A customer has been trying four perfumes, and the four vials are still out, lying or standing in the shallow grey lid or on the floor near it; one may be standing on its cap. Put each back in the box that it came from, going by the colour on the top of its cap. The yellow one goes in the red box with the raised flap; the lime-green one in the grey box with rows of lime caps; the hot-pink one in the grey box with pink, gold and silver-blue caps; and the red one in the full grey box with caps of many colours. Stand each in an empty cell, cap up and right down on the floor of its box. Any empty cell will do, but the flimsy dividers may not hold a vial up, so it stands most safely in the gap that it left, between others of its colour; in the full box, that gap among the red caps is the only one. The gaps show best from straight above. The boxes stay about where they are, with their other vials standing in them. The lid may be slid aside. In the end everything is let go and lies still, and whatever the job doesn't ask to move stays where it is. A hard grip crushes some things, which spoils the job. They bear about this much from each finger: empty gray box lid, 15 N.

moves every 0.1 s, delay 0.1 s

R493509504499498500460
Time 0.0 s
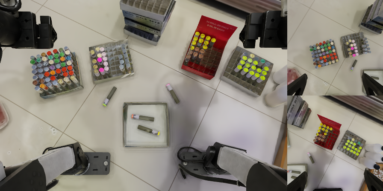C571 R566598322502588548600498499092 L435600322501588547600500499092

R486518507498495501460
R478526508498493501469
R474529507498493501488
R473527505499494501494
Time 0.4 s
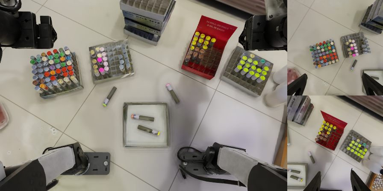C571 R562606324498589545600499505044 L436600322501588547600500499092

R473524501499494500500
R474524499500494500500
R474526498500494500500
R474527496500494500500
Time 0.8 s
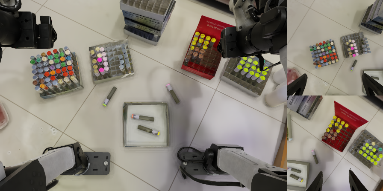C571 R553618326493591541599501515041 L436600322501588547600500499092

R474527494499494500500
R474527493499494499500
R475527491500494499500
R476527489500495499500
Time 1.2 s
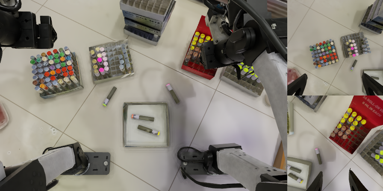C571 R544630324490593536597501524041 L435600322501588547600500499092

R478527487500495500500
R479527486500495500500
R479527484500494499500
R479527483500494499500
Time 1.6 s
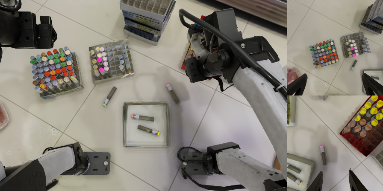C571 R536642319488594532595501532041 L435600322501588547600500499092

R482527483500495499500
R484528482500495499500
R486525483501495499500
R490516488501497500500
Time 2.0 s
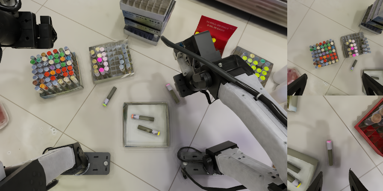C571 R530654312486595528592501540041 L435600322501588547600500499092

R494513493
R496513498
R497514497502500500500
R498511497
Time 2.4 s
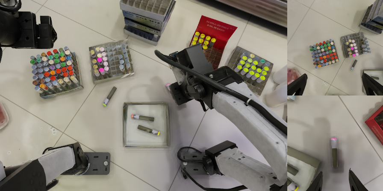C571 R528660310486595528591501542041 L435600322501588547600500499092

R497509498
R498508499
R498508499
R498508499501500499500
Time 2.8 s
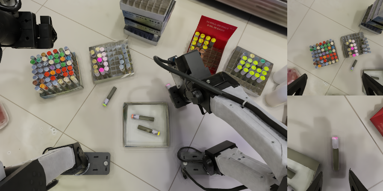C571 R528664309485595528590501543041 L435600322501588547600500499092

R498508499
R498508499
R499505499
R499502500
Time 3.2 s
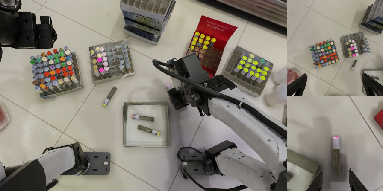C571 R527666308485595529590501543041 L435600322501588547600500499092

hold
R498500501
hold
hold
hold
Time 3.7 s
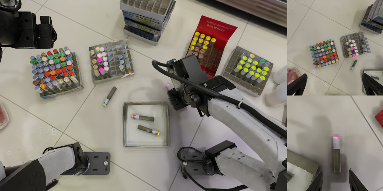C571 R527667308486595529590501543041 L435600322501588547600500499092

hold
hold
hold
hold
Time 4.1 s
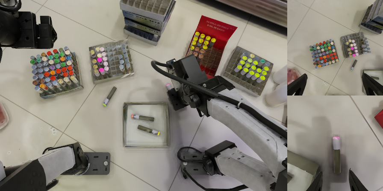C571 R527667308486595529590500543041 L435600322501588547600500499092

R500503502
R501506503
R501511503
R502513503
R503510502
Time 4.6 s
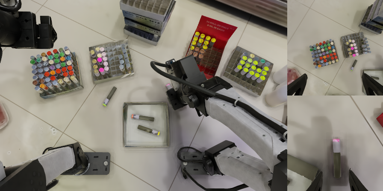C571 R527669309486594530590500543041 L435600322501588547600500499092

R503509500
R502508501
R502509500
R502507500
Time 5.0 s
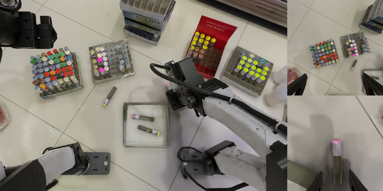C571 R526672309486594530590500543041 L435600322501588547600500499092

R502507500
R502507500
R503509499
R503506500
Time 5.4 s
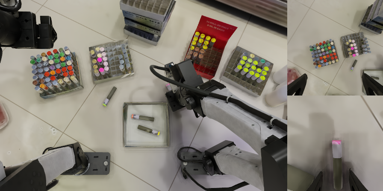C571 R526675309486594530590500543041 L435600322501588547600500499092

R502503500
hold
R502500501
R502500501
R502500501
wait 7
R502500501499499500468 L500500500500500500460
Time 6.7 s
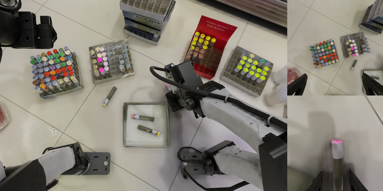C571 R527676309486595529590500543041 L435600322501588547600500499092

R502500501499499500468 L500500500500500500460
R502500501500499500486 L500500500500500500472
R503500501 L500500500500500500491
R503500501
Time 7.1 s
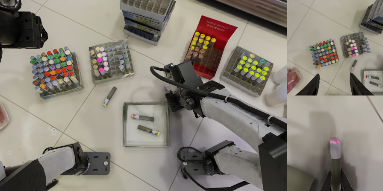C571 R526676309485594529590501544013 L435600322501588547600500499047

R503500501
R502500500500500499505
hold
R501489500 L509504504499502496500
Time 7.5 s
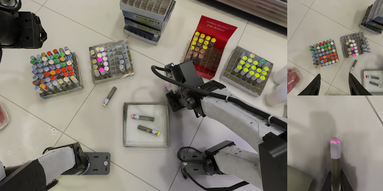C571 R527676309485594529590501544013 L435600322501588547600500499045

R501477501 L517507509498504493500
R495463507504498504500 L529512513495506488500
R486453516509496509500 L540515517494507484500
R482454520511496511500 L536511514495506485500
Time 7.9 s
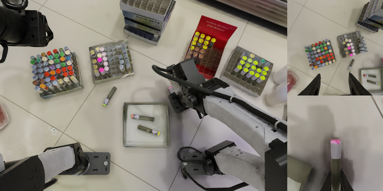C571 R529672307488596525590500544013 L440603325507590544600494495045

R477461519512493514500 L538509512495505483500
R475469517512490517500 L542509511495505482500
R475472515512490517500 L540507510495505483500
R474472512512488517500 L542508509493505483500
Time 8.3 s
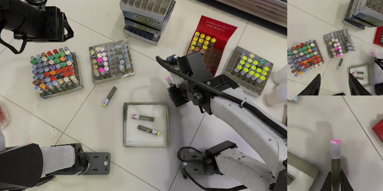C571 R525664312478591534588504548013 L450608329523590537597480489045

R474473509513487517500 L545510508492505482500
R477476506511488515500 L542507507493504484500
R479477502511487514500 L543506504492504483500
R478476502512486514500 L546508502490505482500
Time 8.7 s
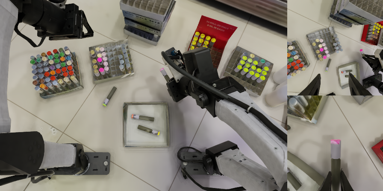C571 R520658317463583542582508556013 L461612331537589528593466485045

R480477501511487513500 L541507502490504484500
R480475499512486513500 L543507501489504484500
R480473499513485513500 L545506499488504483500
R482475498512486512500 L541504498490503485500
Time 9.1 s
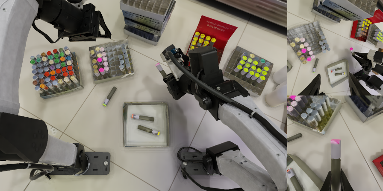C571 R517653319451573547576509565013 L473616332550585516587452485045

R483474496513485511500 L542504497488503485500
R483474495513485511500 L542504494487503485500
R484474494513486510500 L540505494487503486500
R485476493512487509500 L534506493490502488500
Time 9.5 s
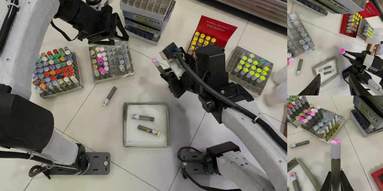C571 R514647321440562551568506573013 L485619331560580504580441487045

R487480492510489508500 L528506492493501491500
R489482492508490507500 L523507491494500493500
R490483493507491506500 L520506492495500495500
R490484493507492505500 L516503492496500495500
